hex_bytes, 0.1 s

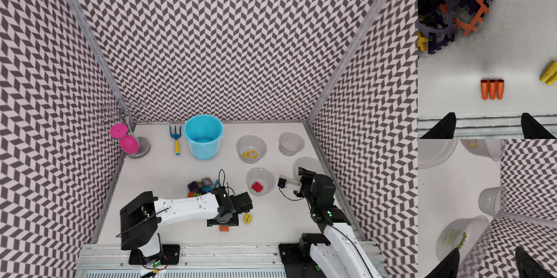R 391 739 383, 7 48 87, 7 -88 48, 64. L 46 807 218, 4 99 11, 100 -4 0, 75. Camera 892, -1 78 63, 100 1 0

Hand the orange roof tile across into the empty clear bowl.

7F97FF80580A8048095017F88398097FC7FA814338
